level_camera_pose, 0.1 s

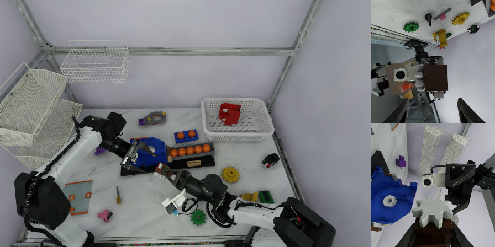R -60 677 340, -89 -1 46, -12 -96 -26, 40. L -122 646 360, 84 48 -26, 44 -31 85, 61. Camera 891, 1 76 65, 100 -1 0
R485669335411499546488404474040 L469661340584548474544469585061

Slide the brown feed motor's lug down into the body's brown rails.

R485669335411499546488404474000 L468661340584548474544470585061
